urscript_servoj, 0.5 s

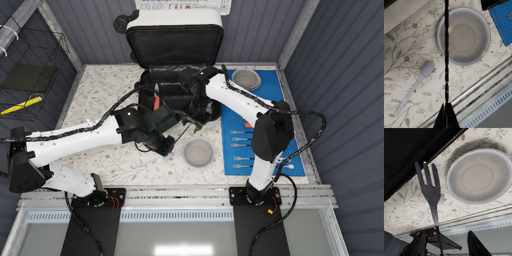R joints 40 102 92 -77 -16 76, 228 -52 157, -14 24 -96, -59 -80 -12, 50. L joints -63 80 67 -57 0 -29, 140 29 155, 16 -30 -94, -57 -81 17, 3. Camera -179 -47 827, 52 -1 -86, -1 -100 1
servoj([0.7067, 1.7831, 1.6060, -1.3520, -0.2794, 1.3213]) # right
rq_move(118) # right
servoj([-1.0956, 1.3944, 1.1649, -0.9926, 0.0043, -0.5129]) # left
rq_move(247) # left

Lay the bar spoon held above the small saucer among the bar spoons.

servoj([0.7304, 1.7710, 1.5462, -1.2356, -0.2428, 1.3364]) # right
rq_move(117) # right
rq_move(255) # left
